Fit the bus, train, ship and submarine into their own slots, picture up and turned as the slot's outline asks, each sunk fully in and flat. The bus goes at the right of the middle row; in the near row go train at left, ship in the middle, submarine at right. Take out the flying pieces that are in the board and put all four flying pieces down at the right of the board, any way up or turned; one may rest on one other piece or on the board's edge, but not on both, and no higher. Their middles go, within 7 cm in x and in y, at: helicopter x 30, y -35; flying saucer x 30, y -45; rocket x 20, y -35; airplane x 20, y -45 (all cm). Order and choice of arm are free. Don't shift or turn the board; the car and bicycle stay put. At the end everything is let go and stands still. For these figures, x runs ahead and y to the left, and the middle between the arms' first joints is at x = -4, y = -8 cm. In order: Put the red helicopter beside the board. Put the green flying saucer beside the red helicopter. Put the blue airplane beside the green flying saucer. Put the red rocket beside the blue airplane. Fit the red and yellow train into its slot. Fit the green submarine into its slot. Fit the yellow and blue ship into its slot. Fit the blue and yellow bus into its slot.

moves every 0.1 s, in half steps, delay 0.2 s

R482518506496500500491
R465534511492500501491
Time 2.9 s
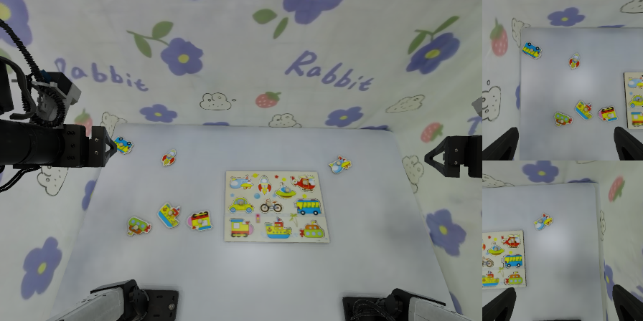C561 R609597307502588548600501495094 L431597312501587550600500497094

R448552519488500499486
R444554525488502499491
R456546526492508497495
R461548530492510497491
R457550530490510497491
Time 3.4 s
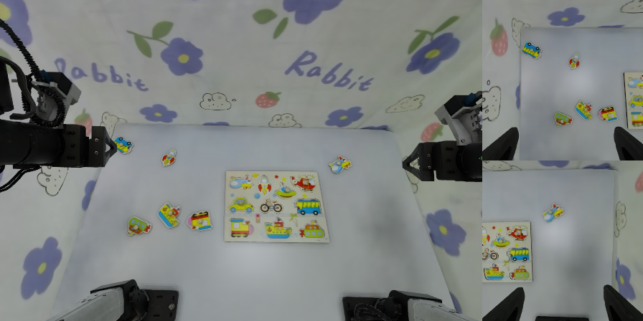C561 R599606308498592540600502500077 L431597312501587550600500497094

R451556533488510497495
R447560533488510497490
R447562531488510497490
R447560529488510497495
R466540523494510497500
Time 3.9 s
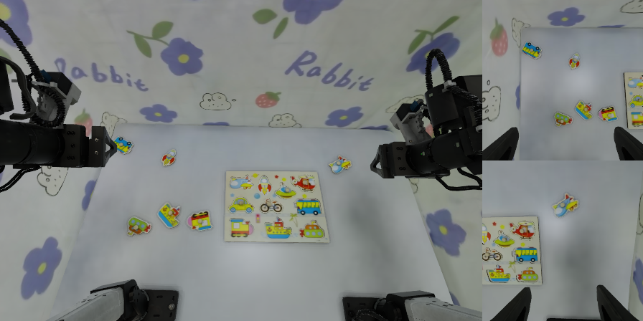C561 R587619313498596529600502499059 L431597312501587550600500497094

R466542521494508497491
R462546522492508497491
R448558525488506497495
R444570525484504496490
R444570525485506495490
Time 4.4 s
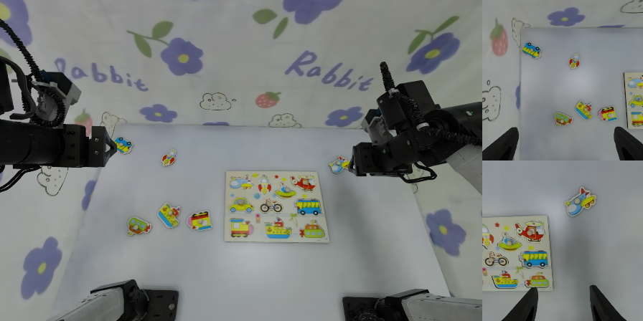C561 R577628317499598521600502498050 L431597312501587550600500497094

R446564525488506497495
R448564525488506497500
R448564525488506499500
R450562527490504499500
R462536522496504502500
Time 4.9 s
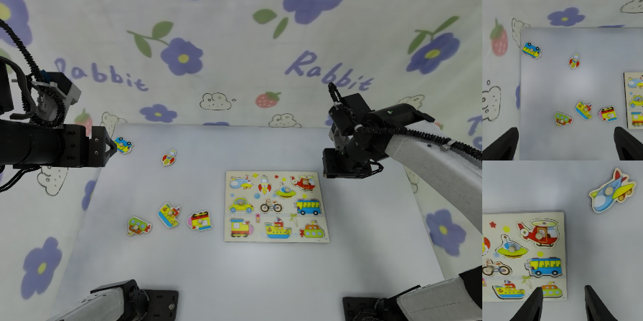C561 R567644320501600508600499498041 L431597312501587550600500497094

R468530519496504502500
R471526515496504504500
R473534513492502503500
R473536509492502503500
R476524506494502503500
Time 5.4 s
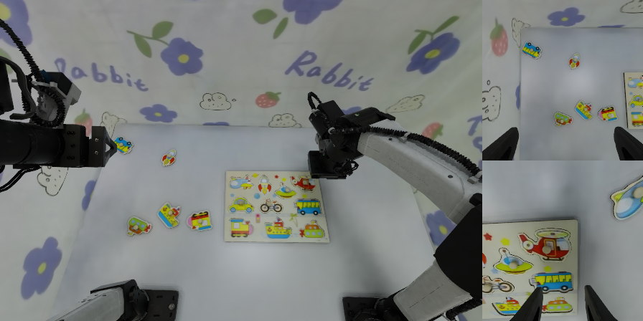C561 R563652322502600505600498497041 L431597312501587550600500497094

R480516506
R482512506496500502500
R484516504
R486520501494500501500
R486520501
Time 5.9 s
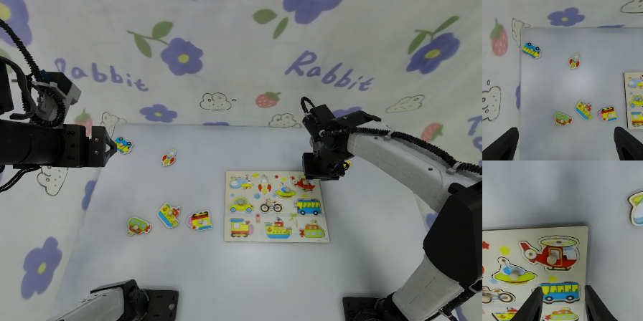C561 R561657323501600503600499497041 L431597312501587550600500497094

R486520499
R488516499
R489512495494500501500
R493510493492502501500
R493510491492502501500
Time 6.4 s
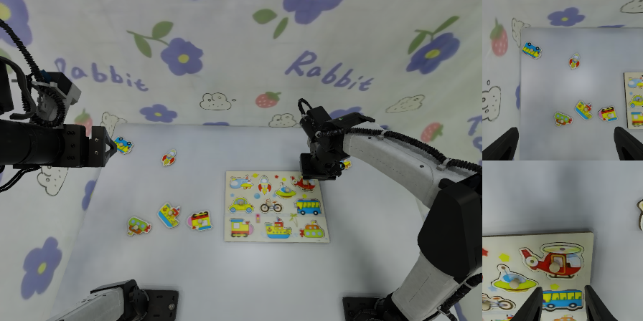C561 R560659325501600503600499497041 L431597312501587550600500497094

R493508493494502501500
R495506492494502501500
R495506492
R495502494
R498498496
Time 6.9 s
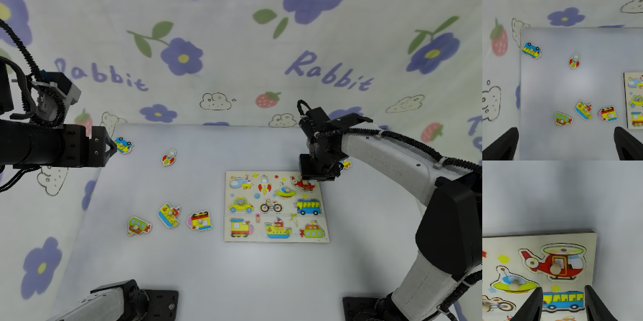C561 R559661324500600501600500496041 L431597312501587550600500497094

R500496498
R502496496
R503498494
R503498494
R502498496
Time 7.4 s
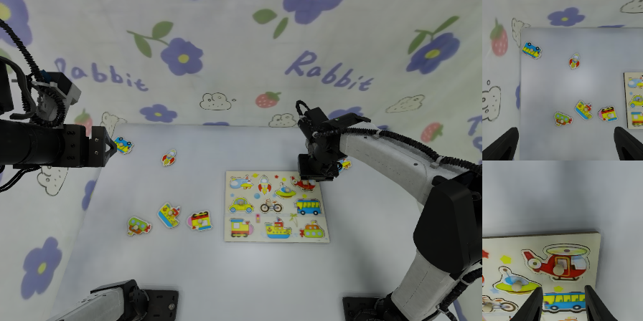C561 R558661324500600501600500496041 L431597312501587550600500497094

hold
hold
hold
hold
R496512504
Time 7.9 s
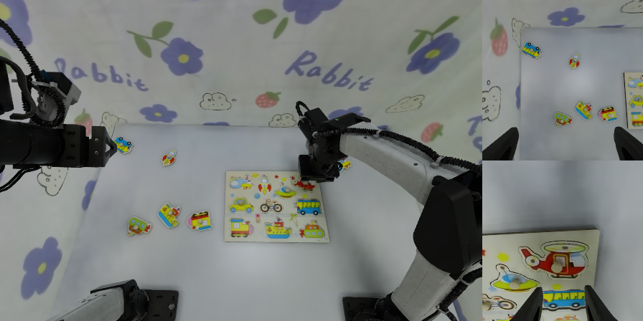C561 R559661323501600499600499496041 L431597312501587550600500497094

R492522505
R490528505
R489532507
R489532511
R491532511
R491532511
R493526509
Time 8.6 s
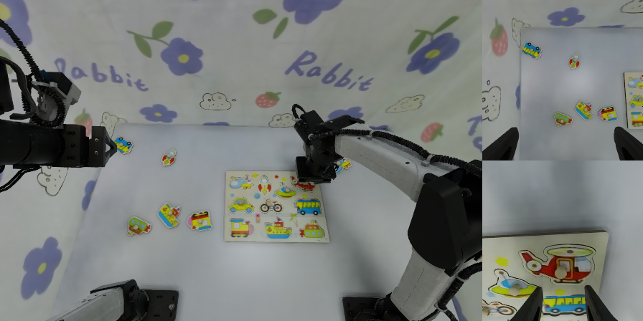C561 R557664324501600498600499496041 L431597312501587550600500497094

R497528506
R498528504
R500526502
R500524500
R500522500
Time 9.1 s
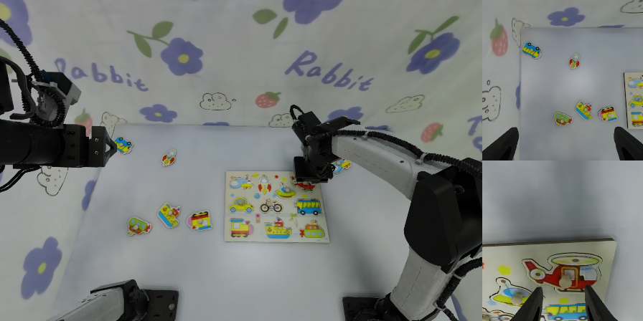C561 R556666325501600499600499496041 L431597312501587550600500497094

R500520500
R500520500
R500520500
R500518500
R500510502
R500504502
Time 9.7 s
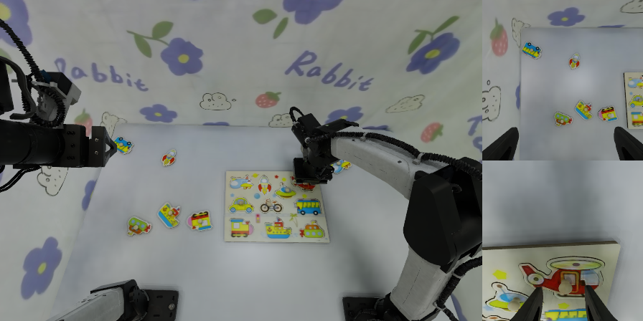C561 R556667324501600499600499496041 L431597312501587550600500497094

hold
hold
hold
hold
R502498500500498498460
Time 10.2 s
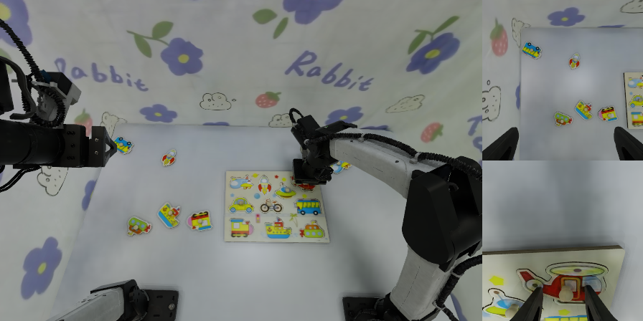C561 R556669325500600500600500496041 L431597312501587550600500497094

R502498500500498498460
R500498500500500500483
R500498498500500500489
R500498498500500500489
R500498498500500500489
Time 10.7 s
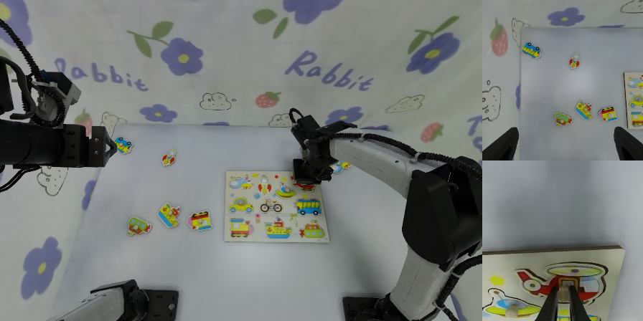C561 R556669325500600500600500496012 L431597312501587550600500497094

R498484500502500500490
R498472502504500502490
R497452506508500503490
R495432509511500505490
R509410505511500505490
R522390504511500505490
R550396497508500503490
R573414491
R585438488500498500490
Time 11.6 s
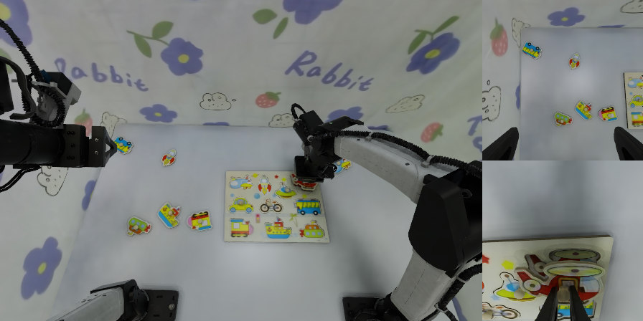C561 R557662324499600502600501496012 L431597312501587550600500497094

R592462479
R594478471496494498490
R589484469496494498490
R588494476500494498490
R582504480502494500490
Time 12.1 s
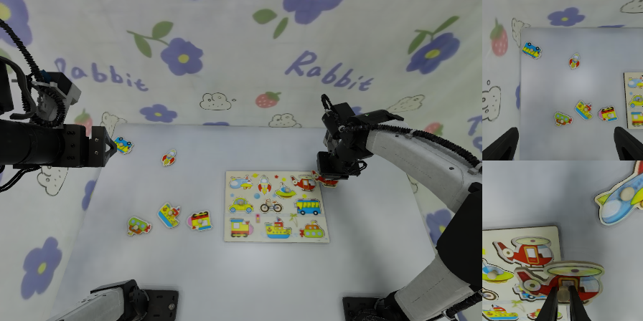C561 R574656322500600500600500494012 L431597312501587550600500497094

R573510483502494500490
R552516501508494499490
R535516511512492501490
R521516514512492501490
R520512516512496501490
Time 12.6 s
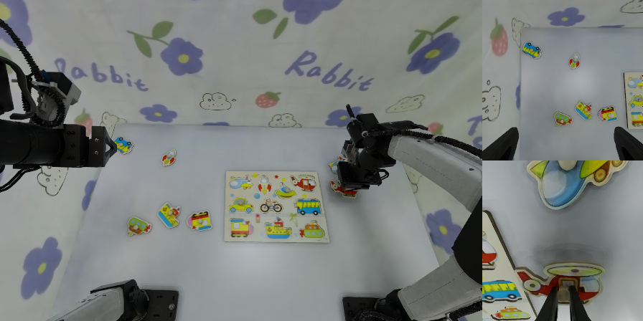C561 R586662317501600494600499495012 L431597312501587550600500497094

R518504518512498501490
R516506517510498499490
R513506515508498499490
R511510513506498499490
R511514509
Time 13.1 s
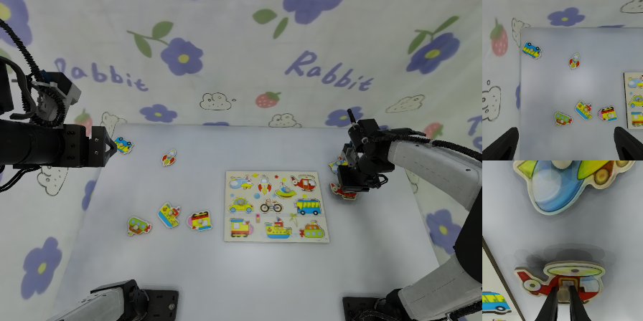C561 R587666317500600497600500497012 L431597312501587550600500497094

R513518507
R513518507
R513514507
R513510509
R513506507
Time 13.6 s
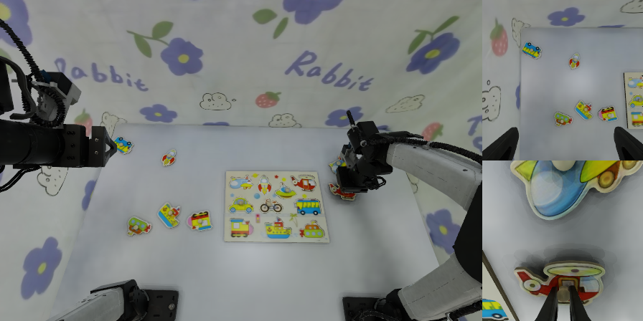C561 R587668317500600498600500497012 L431597312501587550600500497094

R513504507
R513504505
R513504505
R511504505
R506504501
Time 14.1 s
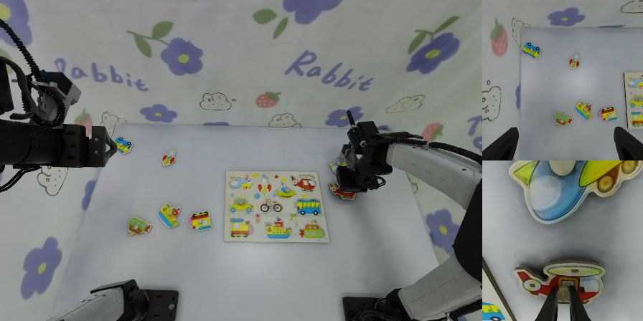C561 R587668318500600499600500497012 L431597312501587550600500497094

hold
hold
hold
hold
R500498500500502500530
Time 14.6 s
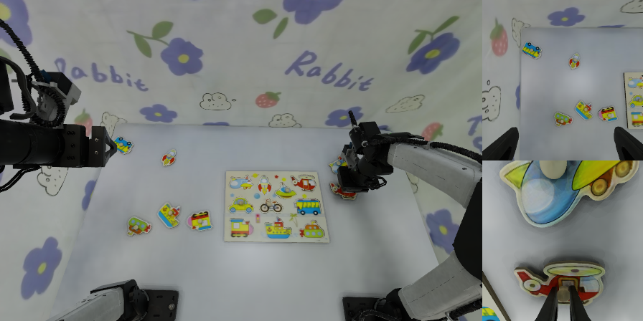C561 R588669318500600499600500497012 L431597312501587550600500497094

R500500500500502500530
R500498500500502500522
hold
hold
hold
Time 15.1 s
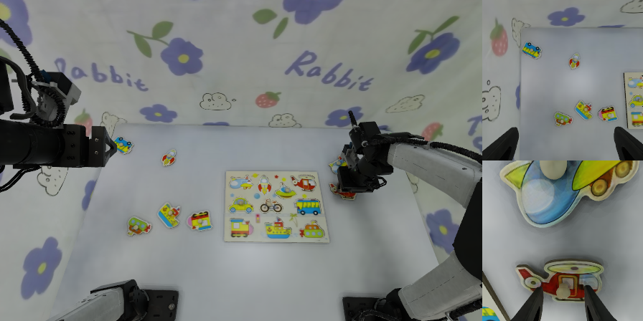C561 R588669318500600499600500498040 L431597312501587550600500497094

R500488502502500500500
R500476502
R500458504504500500500
R500442504
R484418504
R468398503506500499500
R442402498506500499500
R419418492
R410438484
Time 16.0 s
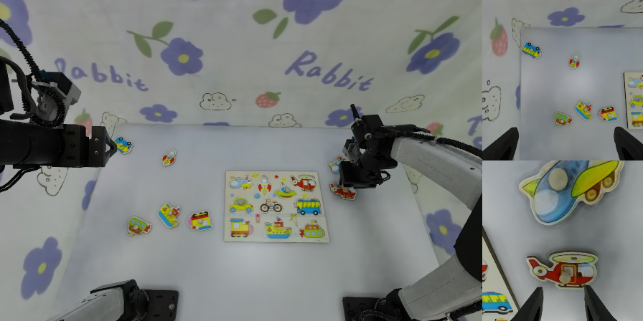C561 R586660321500600500600500497040 L431597312501587550600500497094

R410454482
R414462486500508500500
R412472488498508500500
R410484488496508498500
R409494489496506498500
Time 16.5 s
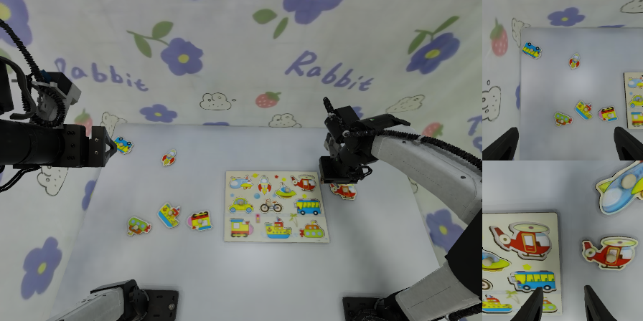C561 R567653319499600502600501499040 L431597312501587550600500497094

R412500486494506499500
R441496488496506498500
R451500491498506498500
R459504490498506498500
R455508492
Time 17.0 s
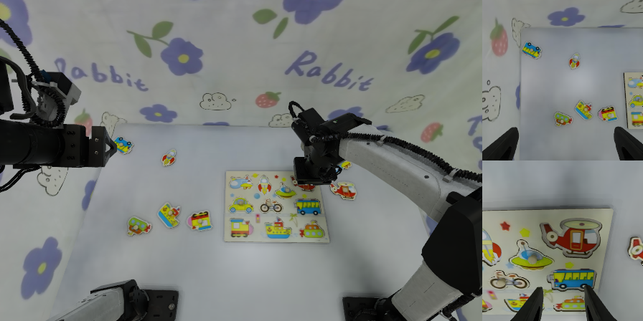C561 R553655319500600501600500499040 L431597312501587550600500497094

R453508494
R464502499
R472502503
R476502506
R476506506
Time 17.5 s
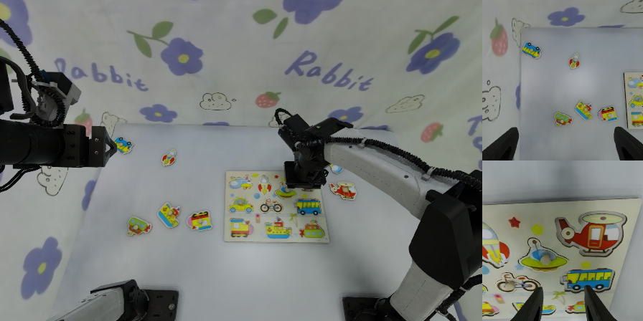C561 R548658317501600498600499497040 L431597312501587550600500497094

R476510506
R476512506
R478514504
R482512502
R484508500
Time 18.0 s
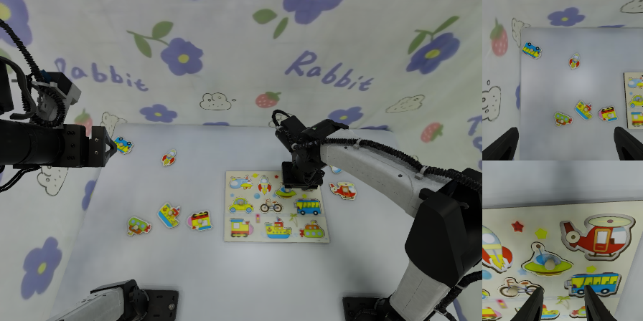C561 R546660317501600499600499496040 L431597312501587550600500497094

R486506497
R487504495
R489504495
R489504495
R491504495
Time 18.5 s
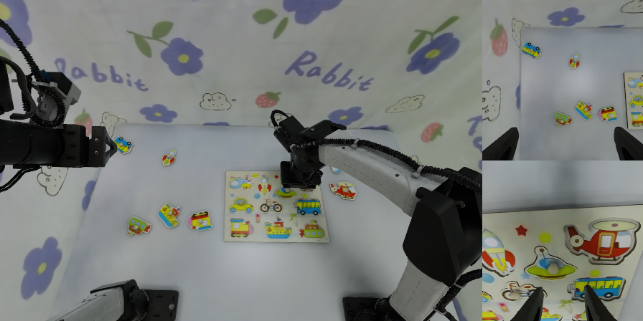C561 R545660318500600500600500496040 L431597312501587550600500497094

R496504498
hold
hold
hold
hold
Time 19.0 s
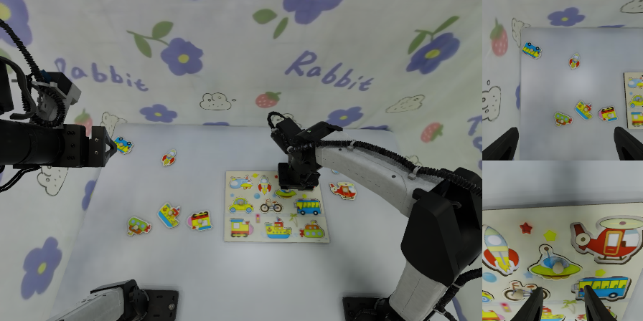C561 R544661318500600500600500497040 L431597312501587550600500497094

R498512502
R494522503
R492528503
R492526503
R490520505
R490516505
R492516505
R494512503
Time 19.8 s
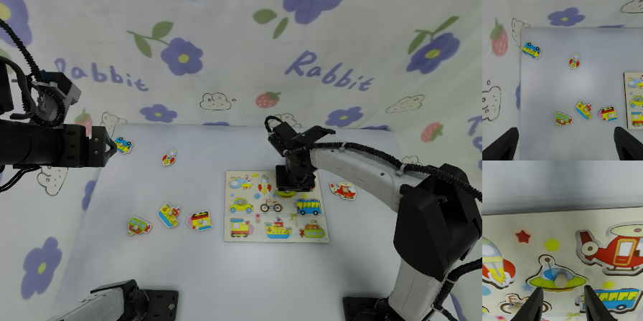C561 R543666318501600499600499497040 L431597312501587550600500497094

R498512502
R498510500
R500508498
R500506500
hold
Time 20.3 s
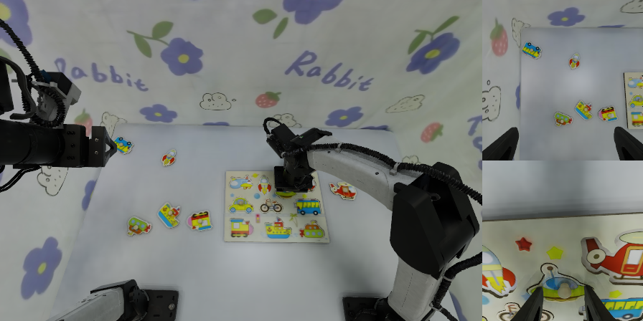C561 R542668318500600500600500496040 L431597312501587550600500497094

hold
hold
R500502498498500500460
R500500498498500500460
R500500498498500500483
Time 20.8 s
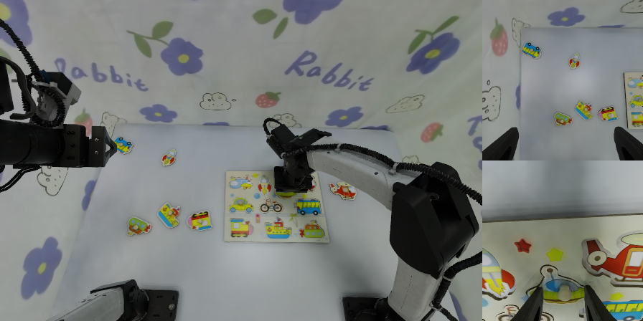C561 R542668318500600500600500496029 L431597312501587550600500497094

R500500498498500500489
R500500498498500500489
R500500498498500500489
R498486500502500502490
R496472502
R495454507507500505490
R493434509511500507490
R509410507511500507490
R525388508509500507490
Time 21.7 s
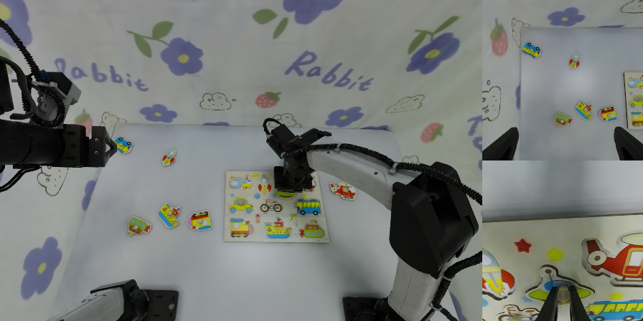C561 R542668319500600500600500496012 L431597312501587550600500497094

R553388509509500507490
R575402509509498505490
R591424503504498504490
R596448497
R597464489500494500490
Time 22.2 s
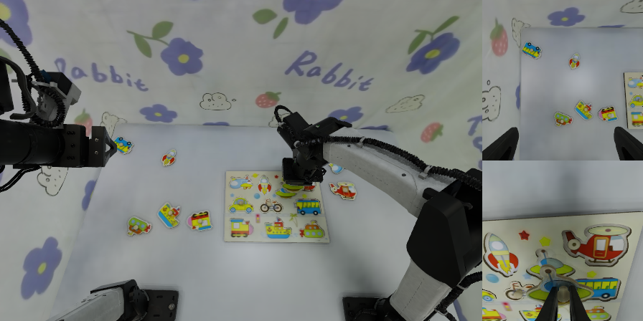C561 R548657321499600503600501495012 L431597312501587550600500497094

R597470487500492500490
R598468491502492502490
R598466495504492502490
R596466495504492502490
R594468495504490502490
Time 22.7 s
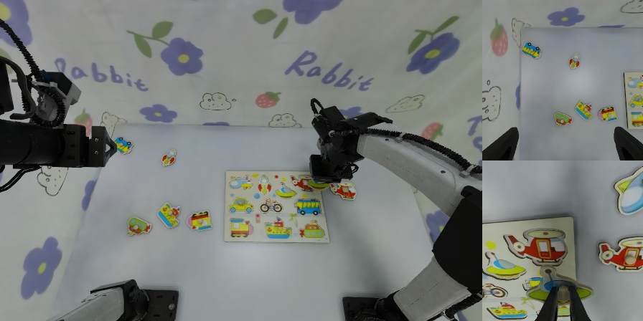C561 R567656321500600500600500493012 L431597312501587550600500497094

R594470495504490502490
R594472493504490502490
R594474493504490502490
R592476491504490502490
R590478493504490502490
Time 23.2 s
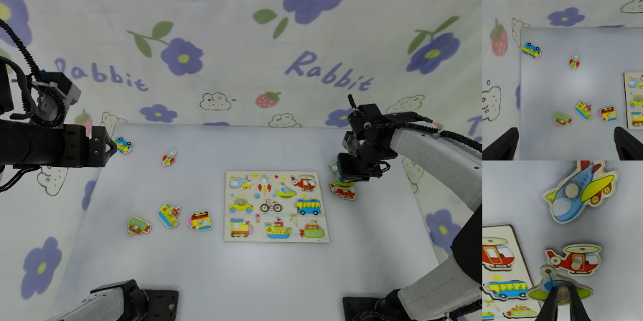C561 R588656322500600499600500492012 L431597312501587550600500497094

R588488494504490500490
R586498494504490500490
R582506496504490500490
R556504499506490499490
R543516504506490499490
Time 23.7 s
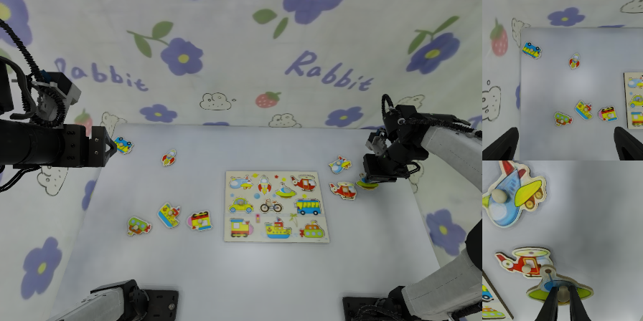C561 R603657321499600498600500493012 L431597312501587550600500497094

R531528505504490498490
R531534505504492498490
R533532507504496498490
R529520507506496497490
R523514510508496497490
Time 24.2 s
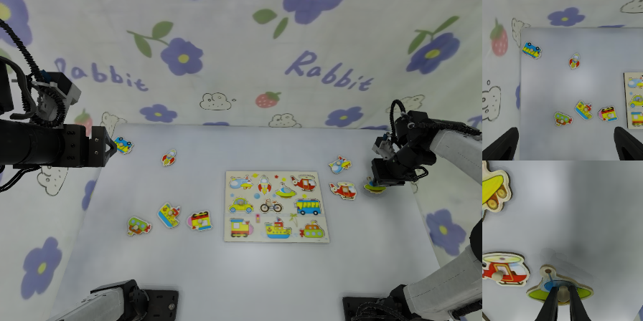C561 R610662320499600497600501495012 L431597312501587550600500497094

R517514506506496497490
R515516505
R515516505
R515516505
R515516505
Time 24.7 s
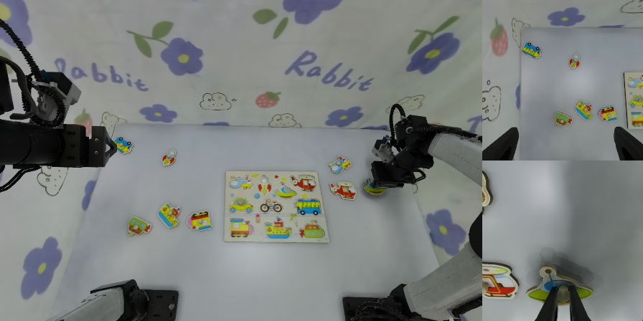C561 R612666321499600498600501496012 L431597312501587550600500497094

R514510503
R514504503
R514500503
R514498503
R514498503
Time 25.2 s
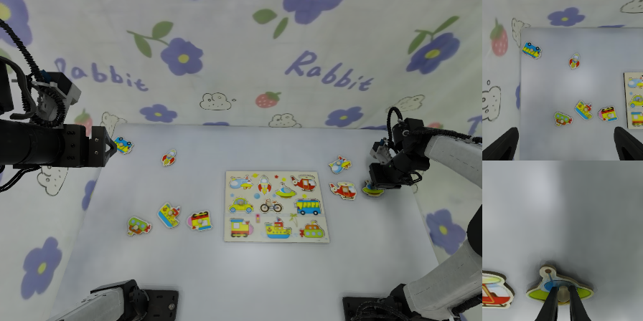C561 R612669321499600498600500496012 L431597312501587550600500497094

R514498501
R510498501
R506498501
R502496502
R500494502
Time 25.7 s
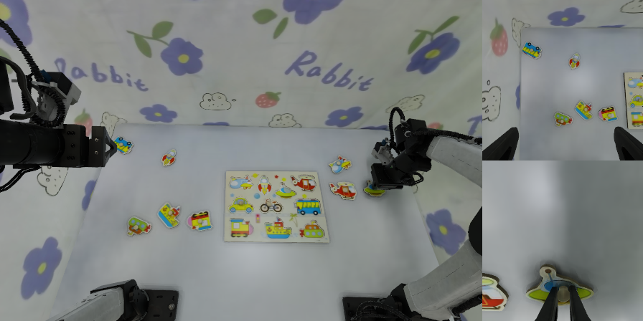C561 R613669321500600499600500497012 L431597312501587550600500497094

R500494502
R500494502
R500494502
R500494502
R500494502
R500494502
R500496502
R500496502502500500530
R500496502502502500530
R500496502502500500523
R500496502
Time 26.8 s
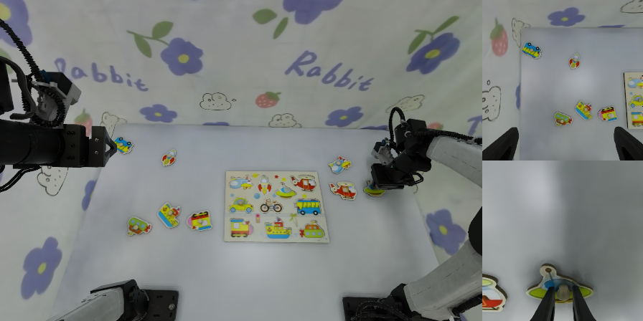C561 R613669321500600499600500497028 L431597312501587550600500497094

R500496502
R500496502
R500484502
R500472504504500500500
R500458504506500499500
R500446504506500499500
R487428511
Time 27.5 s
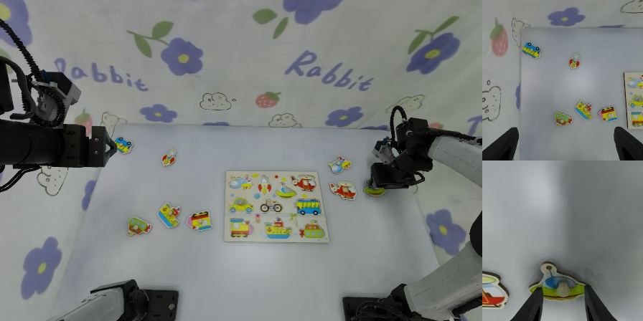C561 R613667321501600501600499497040 L431597312501587550600500497094

R476416518
R453430531494500503500
R433450533490502503500
R418474530486502503500
R416506528480504504500
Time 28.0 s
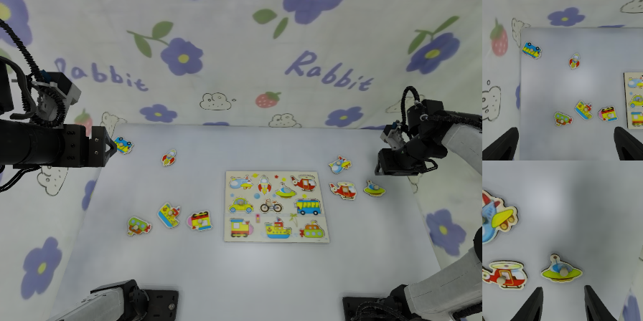C561 R611651329502599510600498498040 L431597312501587550600500497094

R420528528476506504500
R424534529478506504500
R447530517482506502500
R455536510484506502500
R463544508484506502500
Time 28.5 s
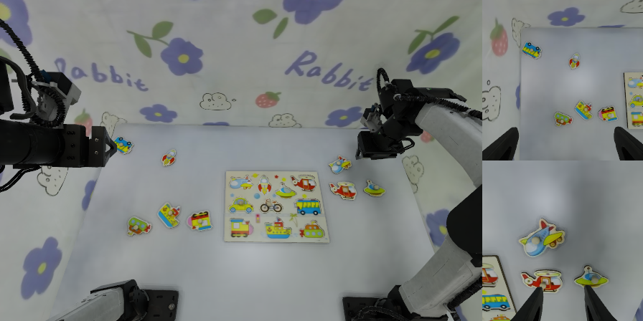C561 R597649338501600507600499499040 L431597312501587550600500497094

R461550512484504502500
R461552512484502502500
R469542507486502501500
R476540502488502501500
R480540498490502501500
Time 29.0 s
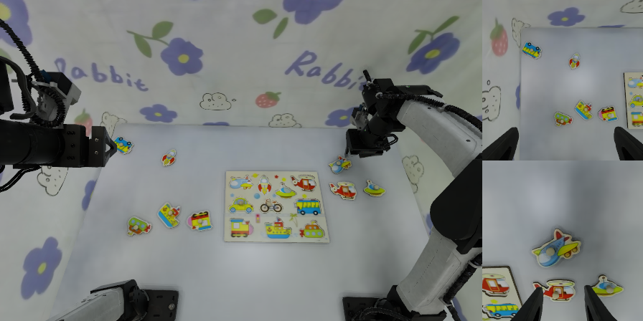C561 R592653341501600504600500497040 L431597312501587550600500497094

R480544498490502501500
R480550500490500501500
R480556500488500501500
R482560498488500501500
R482556496488500501500
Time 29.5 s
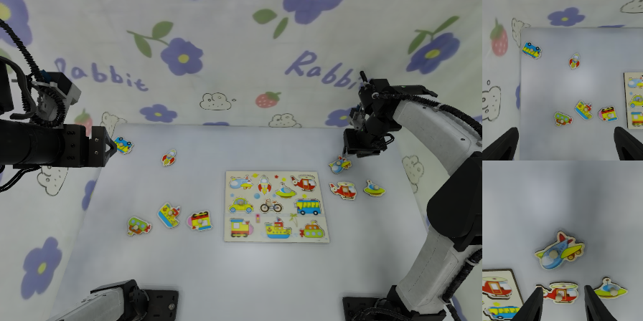C561 R592654342501600504600500496040 L431597312501587550600500497094

R482550496488500501500
R482544496490500501500
R482544496490500501500
R484542496490500501500
R483542494490500501500
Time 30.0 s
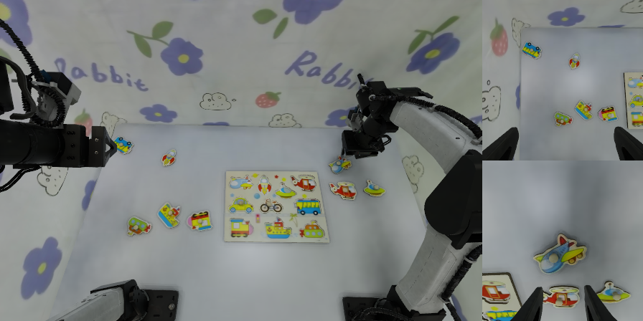C561 R591656342501600503600500496040 L431597312501587550600500497094

R485538493490500501500
R491524495494500503500
R496508498
hold
hold
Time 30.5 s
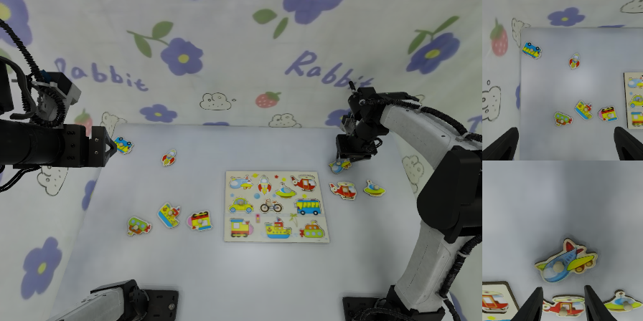C561 R589662341501600499600499497040 L431597312501587550600500497094

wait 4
R498510502
R496518504
R494524505
R495528507
R492530505
R492530505
